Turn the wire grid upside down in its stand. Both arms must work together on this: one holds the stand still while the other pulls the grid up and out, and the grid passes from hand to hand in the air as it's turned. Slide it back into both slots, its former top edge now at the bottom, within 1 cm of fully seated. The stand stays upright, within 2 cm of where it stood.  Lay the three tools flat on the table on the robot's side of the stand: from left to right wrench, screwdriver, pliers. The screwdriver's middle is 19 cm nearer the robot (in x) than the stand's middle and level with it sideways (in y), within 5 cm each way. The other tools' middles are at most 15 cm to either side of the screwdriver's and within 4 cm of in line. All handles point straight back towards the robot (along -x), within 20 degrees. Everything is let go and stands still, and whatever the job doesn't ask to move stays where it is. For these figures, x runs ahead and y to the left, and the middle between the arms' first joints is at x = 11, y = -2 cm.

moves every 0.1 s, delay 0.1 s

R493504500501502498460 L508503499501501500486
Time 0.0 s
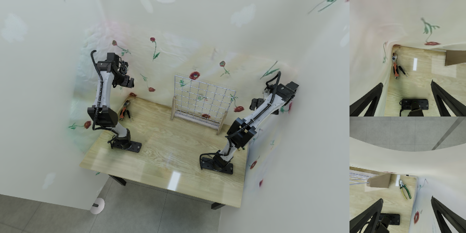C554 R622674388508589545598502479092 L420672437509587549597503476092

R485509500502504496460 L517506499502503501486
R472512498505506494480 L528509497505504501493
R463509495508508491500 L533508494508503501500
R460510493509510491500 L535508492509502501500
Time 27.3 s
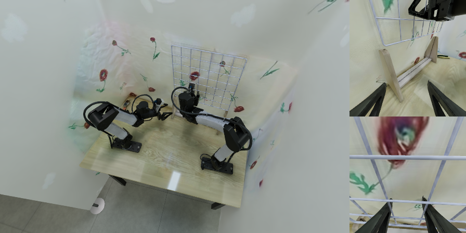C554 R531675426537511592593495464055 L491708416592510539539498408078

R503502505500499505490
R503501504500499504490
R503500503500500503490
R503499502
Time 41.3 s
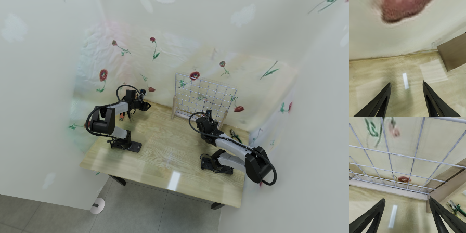C554 R560715395526550583596489476084 L444727441546568557585485450059

R507499485491486505500 L475504508495494506500
R511500481488486504500 L470506506493493507500
R516499478487485503500 L465506507492492508500
R504490488493484504500 L474504506495495506500
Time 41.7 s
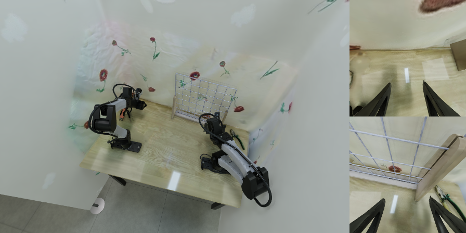C554 R570720386524564573597490477084 L434729443536575555590486459059

R503481493495482503500 L472503505494494506500
R509477492494481502500 L468503503492493507500
R517475490493481500500 L461504504491492508500
R504475498498479500500 L472503504494495506500
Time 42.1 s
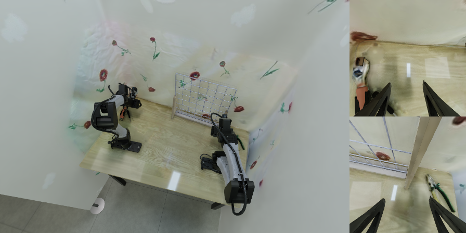C554 R580720379522576562597490477084 L424729444526582551594489469059

R505479503498476499500 L471503502494495506500
R513483502496477498500 L467503500492494507500
R524483502495478496500 L460503500491492508500
R514481507500478496500 L470503501494494506500
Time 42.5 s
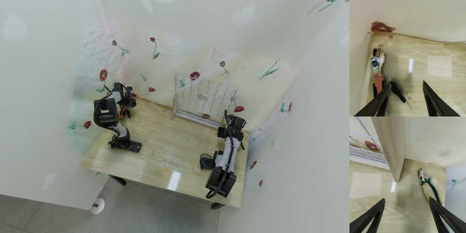C554 R589720375516584551598491484084 L413729444517588545597492478059

R516484507500478496500 L471504500494495506500
R522489504499480497500 L469505498492494506500
R531493501497481497500 L462506498490493507500
R522491504500482497500 L472505499493495506500
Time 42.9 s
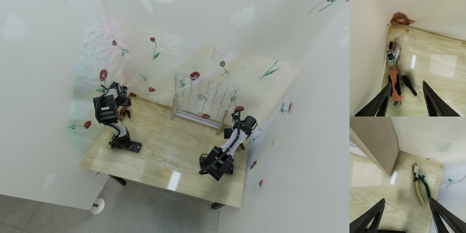C554 R597723373509590542600493493084 L402730443509592539599497486059

R522493503501481497500 L480509501495497504500
R524497501501482499500 L487513501496498503500
R527501499501483500500 L488516501496498502500
R522499501502484499500 L490513502497499502500
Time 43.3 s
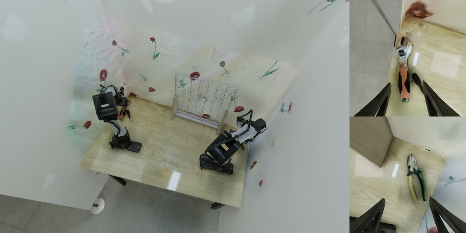C554 R604728369502594534600498501084 L397732443504593536599500489059

R518497506505485497500 L494510502
R515498509506487497500 L497508502
R512499509506489498500 L498506503
R513497510506490497500 L499506502
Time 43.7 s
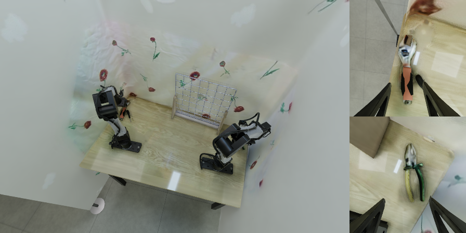C554 R607733366495596528600503509084 L396734444503594535600501490059

R512495510507491496500 L499506501
R513494511507492496500 L499506501
R512493511507493496500 L499506501
R510494512507493496500 L499506501
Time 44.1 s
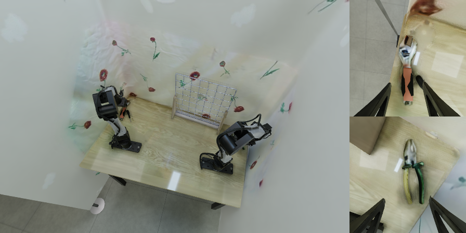C554 R608736366493596527599504511084 L395734444503594535600501490059

R510494513507494496500 L500505500
R508495513507494496500 L500503500
R506494512507495496500
R505493510507495497500
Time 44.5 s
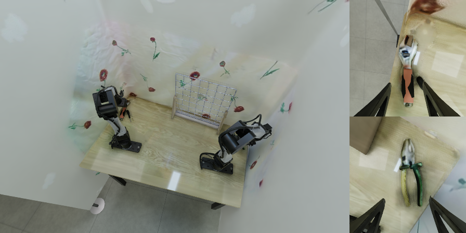C554 R610737367494596527599503512084 L395735444503594534599501490059

R503493509506495498500
R503493509506495498500
R503493509506495498500
R503492509506495498500
R503493509506495498500
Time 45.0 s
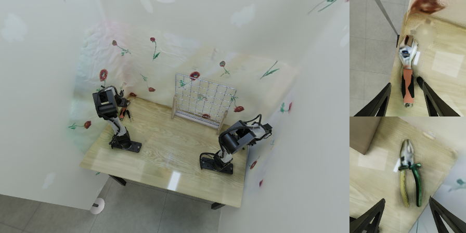C554 R610737367494596528599502513084 L395735445503594534599501490059

R503493508506496498500
R503494506504498498500
R503494504503499498500
R503495503
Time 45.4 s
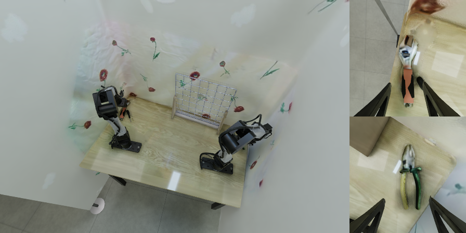C554 R610736369493595531599502517084 L395735445503594534599501490059

R503496502
R503497501
R502498500
hold
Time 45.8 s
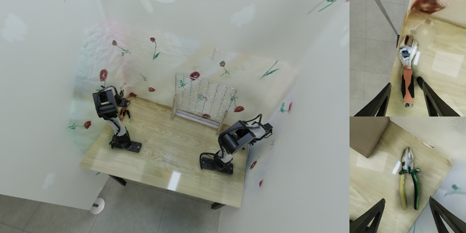C554 R610735370494594533598500517084 L395735445503594534599501490059

hold
hold
hold
R501506500 L501507501
R501512501 L501514503499499500500
